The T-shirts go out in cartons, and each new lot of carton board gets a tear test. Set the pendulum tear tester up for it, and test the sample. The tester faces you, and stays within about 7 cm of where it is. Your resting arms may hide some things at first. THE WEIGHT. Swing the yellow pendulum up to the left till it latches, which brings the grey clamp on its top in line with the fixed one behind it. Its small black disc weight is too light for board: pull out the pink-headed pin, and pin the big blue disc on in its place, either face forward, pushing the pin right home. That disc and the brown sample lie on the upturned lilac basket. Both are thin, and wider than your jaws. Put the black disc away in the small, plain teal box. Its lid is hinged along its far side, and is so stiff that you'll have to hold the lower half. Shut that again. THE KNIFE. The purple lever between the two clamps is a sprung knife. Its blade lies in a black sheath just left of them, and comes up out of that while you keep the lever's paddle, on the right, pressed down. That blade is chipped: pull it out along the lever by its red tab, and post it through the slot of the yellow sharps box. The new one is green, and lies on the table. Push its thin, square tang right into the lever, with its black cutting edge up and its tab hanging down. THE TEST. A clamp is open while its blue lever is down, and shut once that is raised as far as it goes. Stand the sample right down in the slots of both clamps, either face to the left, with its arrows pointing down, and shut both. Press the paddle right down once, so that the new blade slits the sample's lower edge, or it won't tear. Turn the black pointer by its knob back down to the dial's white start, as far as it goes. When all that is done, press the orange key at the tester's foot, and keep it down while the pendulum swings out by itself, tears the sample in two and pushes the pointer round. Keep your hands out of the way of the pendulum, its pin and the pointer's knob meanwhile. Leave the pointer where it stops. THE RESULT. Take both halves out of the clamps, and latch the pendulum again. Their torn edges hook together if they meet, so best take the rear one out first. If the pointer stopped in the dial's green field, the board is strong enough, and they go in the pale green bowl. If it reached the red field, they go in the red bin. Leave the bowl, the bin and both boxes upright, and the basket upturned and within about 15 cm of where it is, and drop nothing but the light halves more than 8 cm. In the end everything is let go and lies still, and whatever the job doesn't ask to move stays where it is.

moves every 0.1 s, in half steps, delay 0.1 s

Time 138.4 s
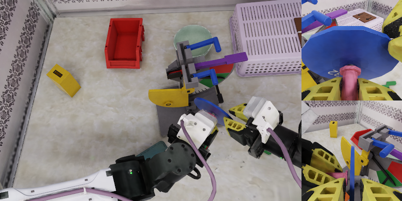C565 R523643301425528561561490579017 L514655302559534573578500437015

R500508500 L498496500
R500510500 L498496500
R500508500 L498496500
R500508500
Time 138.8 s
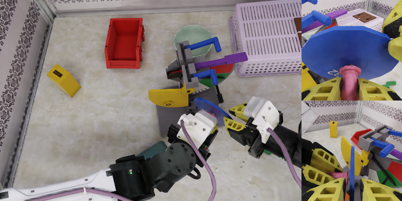C565 R523643301425528561561490579017 L514655302559534573578500437015

R500508500
R498508498
R498508500
R500508500
R500508500
R500506498
R500506498
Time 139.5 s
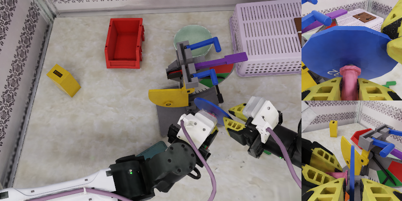C565 R523643301426528561561490579017 L514655302559534573578500437015

R500506500
R500504500
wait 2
R516512475494494496500
R531524452485490491500
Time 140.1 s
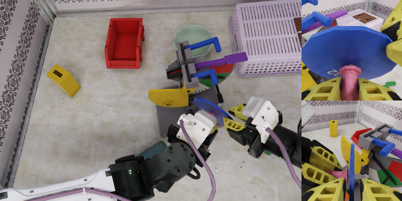C565 R523643301425528560560490579017 L514655302559533574578500437015

R540530435481486487500
R539512455481482483500
R533498480481478479500
R525480520480480475500
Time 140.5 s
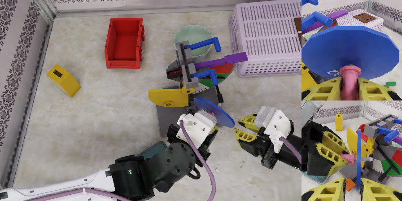C565 R529645296424535555557494582017 L514655302559533574578500438015

R515474543480482471500
R509482546480484471500
R513490547476486470500 L488504507502486498490
R521490549474490468500 L477508514502474494490
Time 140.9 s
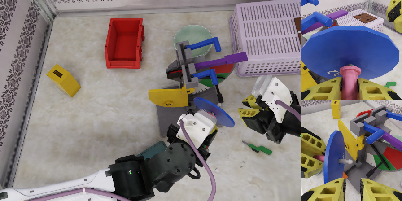C565 R531643307428551548553496584017 L514655302558533574579500438015

R521486545476492471500 L471510518501470492490
R521502545478494471493 L469524514499466492490
R523520545478494471493 L467536510500466494490
R528528556478496469500 L464550506498464496490
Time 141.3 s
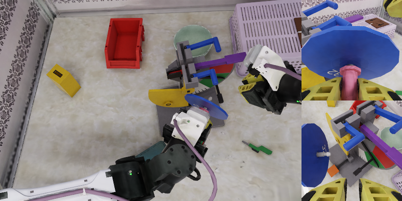C565 R532641318435564540551498586012 L510653305548529582586499450015

R527522542484498473500 L470554506496470498490
R527524542480496471490 L466570504496466502490
R527524544474496470490 L460580501496462504490
R525522546476496471500 L460584499496466506490
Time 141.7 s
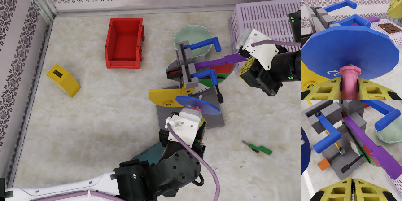C565 R533645329442574534550500587001 L506655306537527589593494463015

R519516547483500481500 L454588499495464508490
R509502542491502491500 L446590500495462510490
R501484546502504500500 L448590497495462512490
R504486530 L439596494495458514490
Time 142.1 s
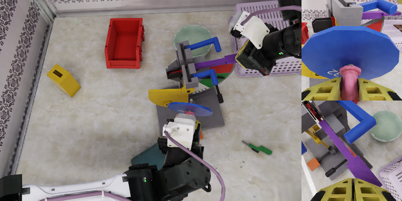C565 R533646340447579531550500586000 L502663306523528593597491479015

R509494511 L431598492497454516490
R508494505 L423592493497448514490
R508494505 L422580495499448514490
R508494505 L429556495503460514490
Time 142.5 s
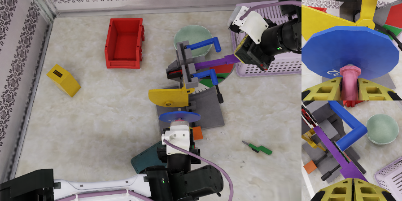C565 R533646342447579531550500586000 L495677306500534594600492503015

R508494505 L433550494499466516490
R506496502 L442546496497470520490
R504502496 L452542499495474522490
R503506492494500498500 L462534502496484524490
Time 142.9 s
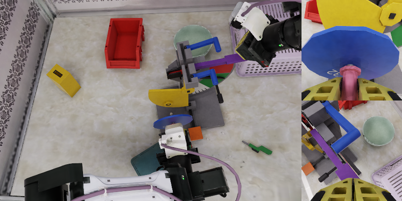C565 R534644344447578533551498586000 L493682305489536593598489516015

R503506492494500498500 L466524504494494524490
R502504494 L474520508494498524490
L483518509494502526490
L489518509494504524490
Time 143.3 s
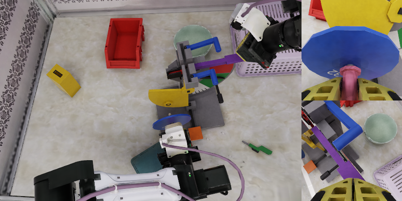C565 R534645343447579531551500586000 L492684306486537592598490520015

L493516510492506525490
L493516509491506523490
L488516507493504522490
L486514503495502520490
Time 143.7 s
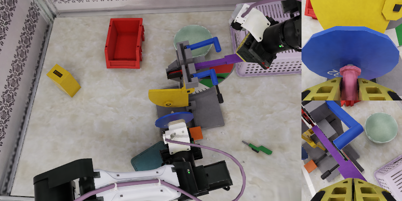C565 R534645343448579531551501586000 L494684308487539591598492517015

L482514499497500518490
L480512499497500518490
L480512499497500518490
L478512499497500518490
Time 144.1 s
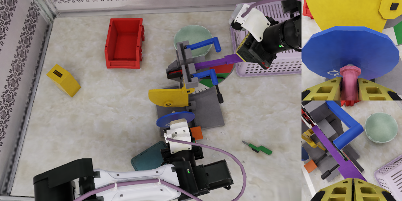C565 R534645343448579531551501586000 L494684308488539591598493516015

L480512499497500516490
L480512499497500516490
L482512497499500514490
L484512497499500512490
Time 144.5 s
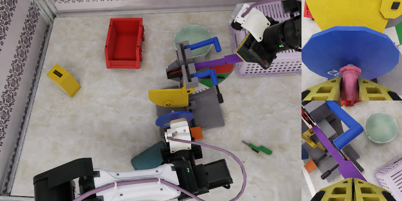C565 R534645343448579531551501586000 L493684308487539591599496516015

L488510497499500508490
L490510499500500506490
L492508499
L496506500
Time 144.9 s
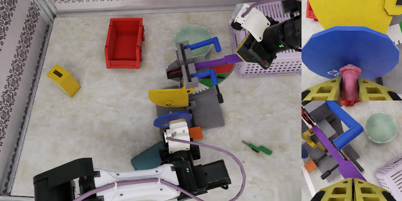C565 R534645343448579531551501586000 L492685308485540591599500516015

hold
hold
hold
hold
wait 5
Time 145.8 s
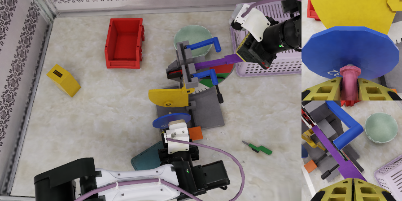C565 R534645343448579531551501586000 L491686308485540591599501516015

hold
hold
hold
hold
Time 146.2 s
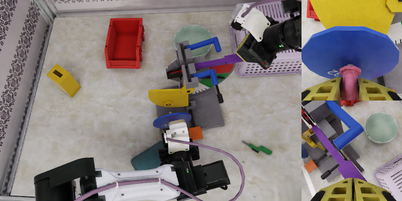C565 R534645343448579531551501586000 L492686308485539591599500516015

hold
L498500506
L497498514
L497498520
L499496520
L503492516
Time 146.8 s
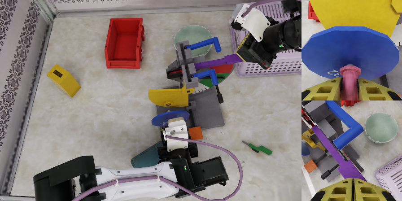C565 R534645343448579531551501586000 L490686310484539591599502517015

L505490516
L505490516
L505488516498502494490
L507486510497502492490
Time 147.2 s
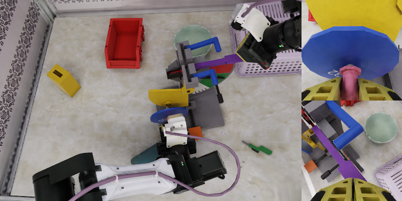C565 R534645343448579531551501586000 L489687313483538591598505517015

L508486503497502492490
L510488499497502490490
L510488499497502490490
L510488499497502490490
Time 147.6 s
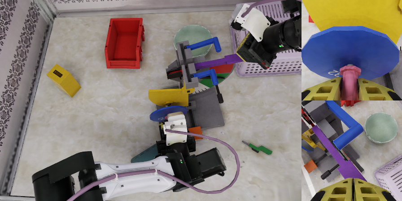C565 R534645343448579531551501586000 L489687314482538591598506517015

L510488499497502490490
L510488499497502490490
L510488499497502490490
L508494499497502492490
L506498500
